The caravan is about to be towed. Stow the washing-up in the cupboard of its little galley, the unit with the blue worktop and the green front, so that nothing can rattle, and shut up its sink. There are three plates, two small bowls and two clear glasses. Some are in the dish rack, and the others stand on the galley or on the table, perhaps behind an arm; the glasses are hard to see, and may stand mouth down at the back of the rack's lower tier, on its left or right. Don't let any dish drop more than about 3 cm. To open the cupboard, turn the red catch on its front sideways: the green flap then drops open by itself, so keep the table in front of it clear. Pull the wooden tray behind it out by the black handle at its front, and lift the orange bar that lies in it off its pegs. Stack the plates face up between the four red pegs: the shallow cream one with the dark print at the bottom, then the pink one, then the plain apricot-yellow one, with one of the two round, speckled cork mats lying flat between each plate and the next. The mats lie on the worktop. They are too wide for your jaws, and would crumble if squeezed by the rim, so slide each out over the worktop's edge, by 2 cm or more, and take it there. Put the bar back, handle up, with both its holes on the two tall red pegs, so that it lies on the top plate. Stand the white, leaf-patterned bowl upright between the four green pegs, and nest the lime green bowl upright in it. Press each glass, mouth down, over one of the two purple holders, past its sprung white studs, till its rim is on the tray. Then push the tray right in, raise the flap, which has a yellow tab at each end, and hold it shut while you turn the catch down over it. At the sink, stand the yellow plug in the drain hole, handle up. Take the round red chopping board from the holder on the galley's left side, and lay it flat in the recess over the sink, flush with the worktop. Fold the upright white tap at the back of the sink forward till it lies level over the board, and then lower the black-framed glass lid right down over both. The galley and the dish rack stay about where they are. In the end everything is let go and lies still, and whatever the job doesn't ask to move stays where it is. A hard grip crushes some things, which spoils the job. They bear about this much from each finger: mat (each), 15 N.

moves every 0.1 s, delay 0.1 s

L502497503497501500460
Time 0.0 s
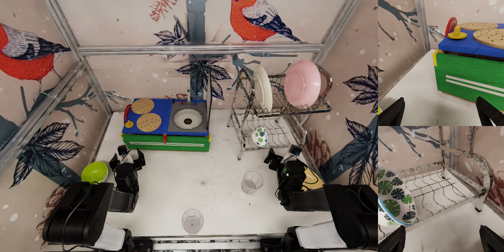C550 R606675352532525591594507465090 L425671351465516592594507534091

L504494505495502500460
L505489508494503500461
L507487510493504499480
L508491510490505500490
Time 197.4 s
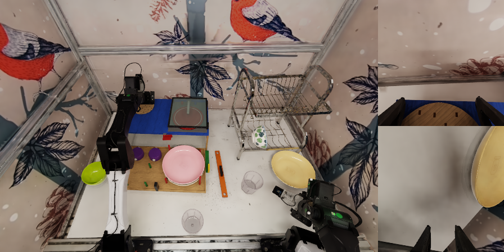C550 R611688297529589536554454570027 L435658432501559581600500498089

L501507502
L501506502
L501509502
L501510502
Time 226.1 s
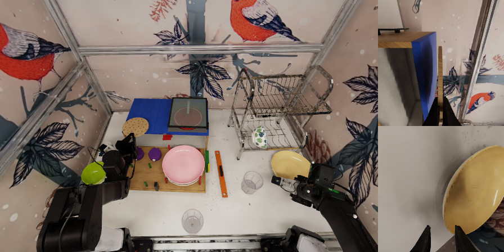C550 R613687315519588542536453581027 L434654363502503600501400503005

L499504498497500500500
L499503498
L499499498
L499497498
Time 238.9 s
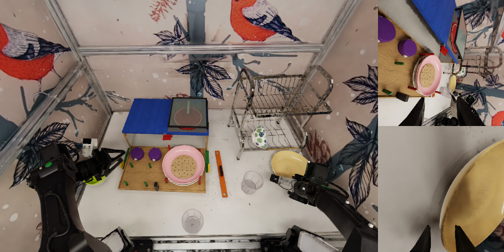C550 R616695319520588542537453580027 L436641328561545566543412520039

R500506500 L500498499504504496500
R499505500 L504497499504503496500
R499505499 L504497499503503496500
R499505499 L504498499503502496500
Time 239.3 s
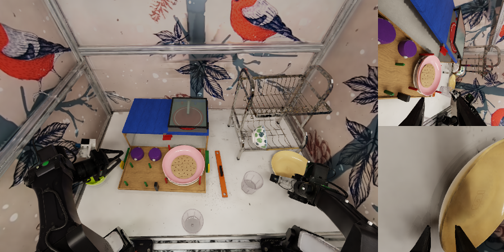C550 R616695320520588543537453580027 L435641328562544566543412518039

R499505498 L503498500502502496500
R498504499 L503499500502502497500
R499502500
hold
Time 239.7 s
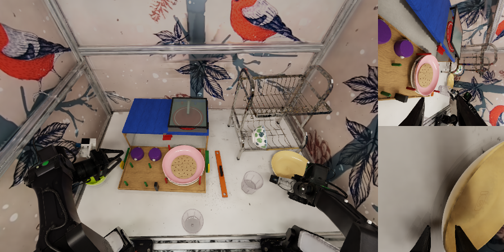C550 R616697319520588542536453581027 L436640328564541565542410515039

hold
L500502500
L500502499
L500502499
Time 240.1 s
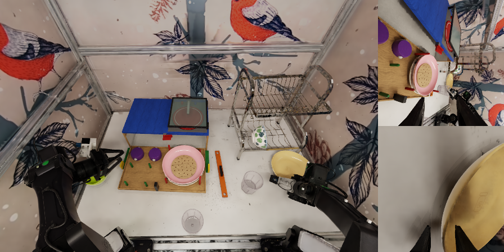C550 R616697319519588543536453581027 L436640328565540565541410514039

L500502499
hold
L500502500
R500500500500500500472
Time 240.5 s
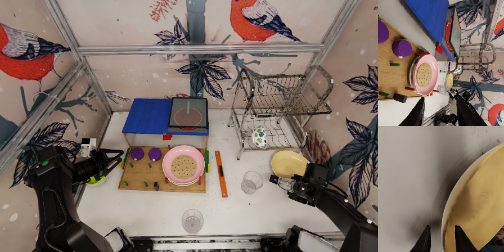C550 R616697319519588543536453581027 L436640328565540565541410514039

R499500500500500500472
R500500499500500500490
R500500500
hold
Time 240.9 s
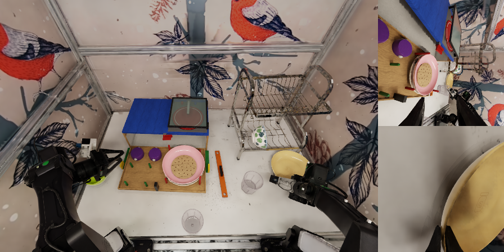C550 R616697319519588543536453581004 L436640327565540565541410515039

hold
R498499493
R496497487
R494496480
R493495477
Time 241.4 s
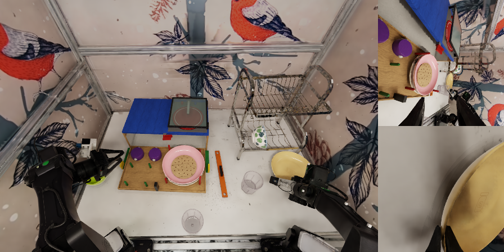C550 R615697317519588543536453581004 L436640327565540565541410515039

R493491476
R492487477
R491477481
R490471484498499501496
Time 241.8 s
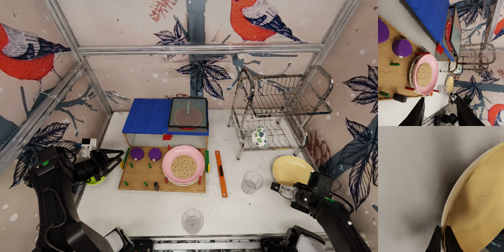C550 R614694310520588543536452580004 L436640328565540565541410515039

R490462488497499501496
R491452494
R491447496
R491447495
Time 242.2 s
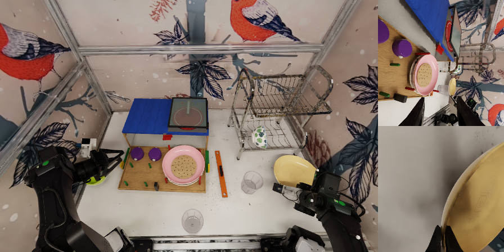C550 R611683306519589542535454582004 L436640328565540565541410514039

R494463494
R498478495
R500491496499503500496
R502492499
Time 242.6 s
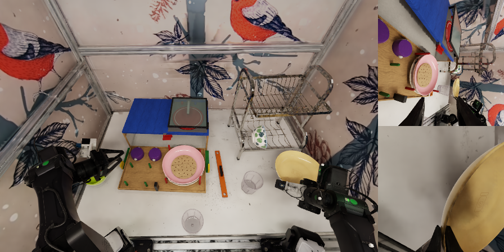C550 R608674305518589541535455582004 L436640328565540565541410515039

R503490503503502498496
R503489505503502498496
R503489505504501498496
R503490505503501498496
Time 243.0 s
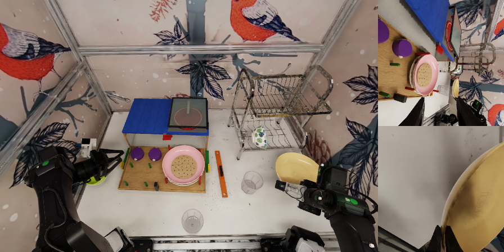C550 R608674304518590540536456582004 L436640328565540565541410515039

R502495503
R501498502
hold
hold
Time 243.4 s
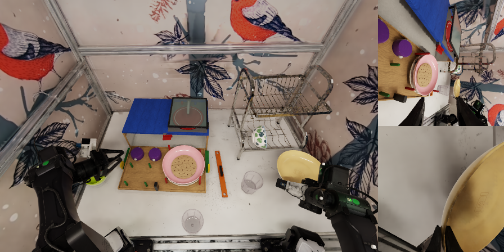C550 R609672305520589541536454581004 L436640328565540565541410515039

hold
hold
R486494501501499503496
R471489501501499506496
R460485499501499509496
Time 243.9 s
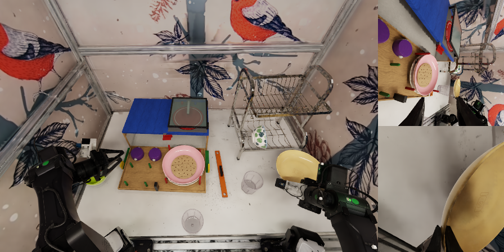C550 R605671306517589543534454582004 L436640328565540565541410515039

R471490495500502508496
R474491492497503506496
R473491491495502504496
R465487492494498504496
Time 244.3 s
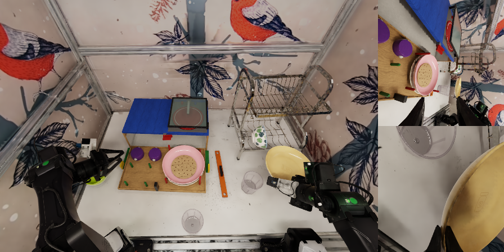C550 R594666306509589545533454583004 L436640328564540565541410515039

R477491493494501503496
R480492494494501501496
R478491495495499499496
R468487496496495498496
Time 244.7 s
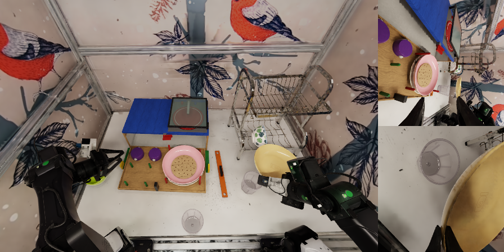C550 R583661306501590543528459587004 L436640328564540565541410515039

R478490497497498498496
R480492499497499497496
R479493500497498495496
R470490501498495495496
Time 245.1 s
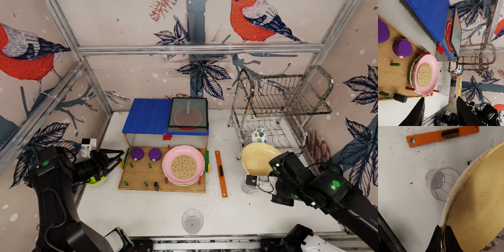C550 R572657306498592540520461590004 L436640328564540565541410515039

R478492501499497496496
R479495502500498496496
R477496501501497495496
R468494502501495495496
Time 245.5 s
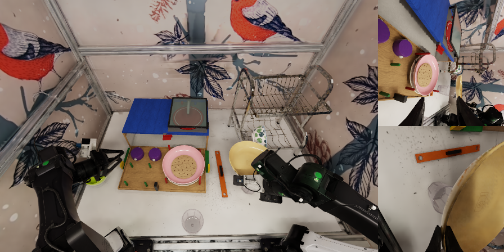C550 R561655307496592539512462592004 L436640328564540565541410515039

R477496503501497495496
R478498504501498496496
R475499504502498496496
R465499505503496496496
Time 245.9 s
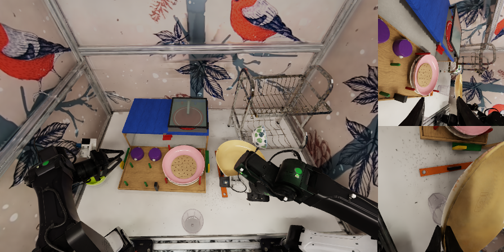C550 R549653307495592539505462592004 L436640328564540565541410515039

R474501505502497496496
R474502505503498497496
R473503505504498497496
R464504505504496496496
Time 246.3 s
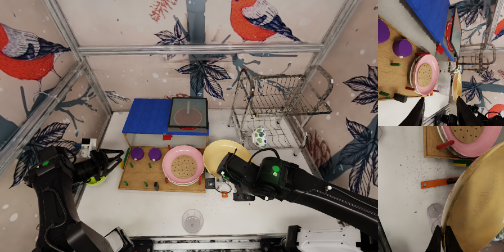C550 R538653308494592539499461592004 L436640328564540565541410515039

R473505505503497497496
R473506506503498497496
R472507505504498497496
R464510505504497497496
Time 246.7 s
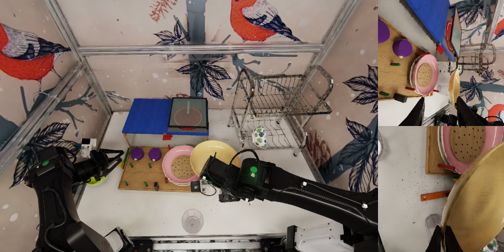C550 R527655308493591540494460591004 L436640328564540565541410515039

R473510505504498497496
R475511506504498497496
R473511507504498498496
R465513507505497498496
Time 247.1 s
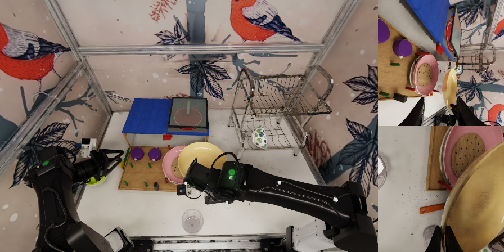C550 R514658308492591541489458590004 L436640328564540565541410515039

R474512505504498498496
R479514509504499497496
R484512514503500497496
R483513516504500497496
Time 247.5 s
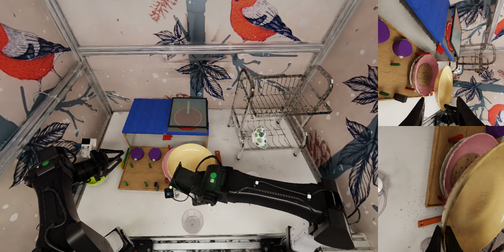C550 R504663309490590542487457589004 L436640328564540565541410515039

R487512515503500497496
R494512515503500497496
R497509516503500497496
R498508515503499497496
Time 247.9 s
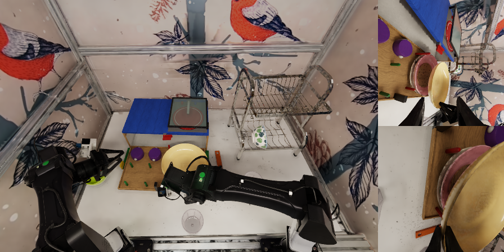C550 R499666311490590542487457589004 L436640328564540565541410515039

R500508515503500496496
R501508515502500496496
R501508514502500496496
R501508514502500496496
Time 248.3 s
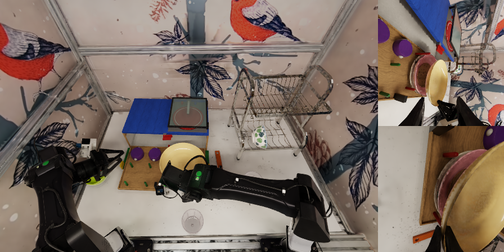C550 R497668313489590543487456589004 L436640328564540565541410515039

R502508513502499496496
R504506511502499496496
R505505509502500496496
R506504508502500496496
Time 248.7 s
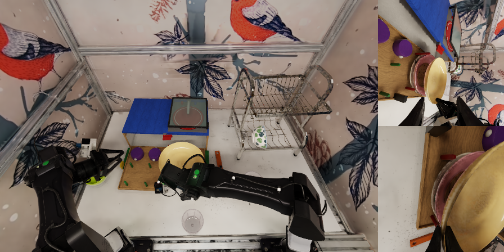C550 R496669315489590543487456589004 L436640328564540565541410515039

R506504507501500496496
R506504507501500496496
R506504507501500496496
R506504506501500496496
R505502504501500497496
R504500502
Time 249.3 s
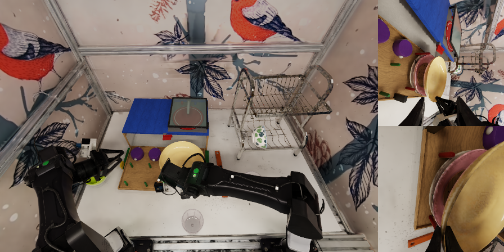C550 R496670316491589544486455588004 L436640328564540565541410515039

R503500501
R503500500
R502500500
hold
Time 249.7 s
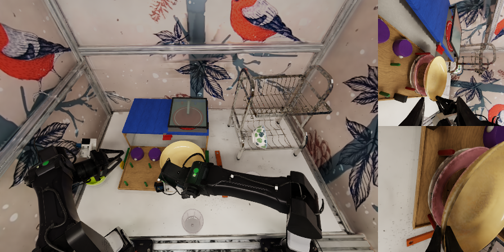C550 R497670317492589544485455588004 L436640328564540565541410515039

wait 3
R501503504
R501507508500499500496
R501512509
R499517507
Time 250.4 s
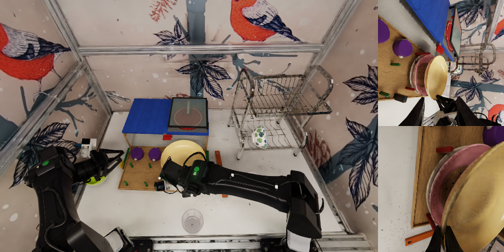C550 R498670318492589545486455588004 L436640328564540565541410515039

R499522502
R498523499
R497521498
R497516498
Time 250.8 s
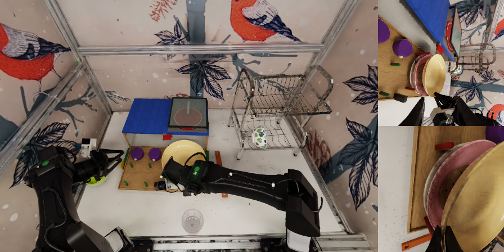C550 R498674320492589545485454588004 L436640328564540565541410515039

R498515498
R498515498
R499517498
R499517498
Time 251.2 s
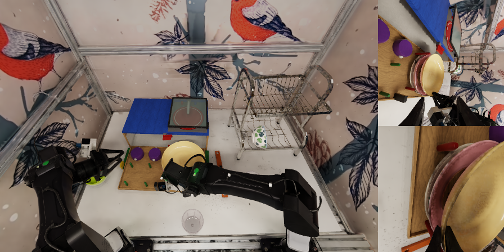C550 R498676320492589545485454588004 L436640328564540565541410515039

R499515497
R499512497
R499510498
R500510497
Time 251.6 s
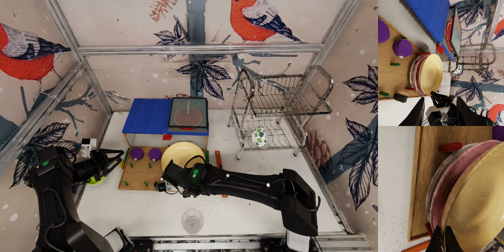C550 R498678320492589545485454588004 L436640328564540565541410515039

R500510497
R500508497
R499505498
R499502498
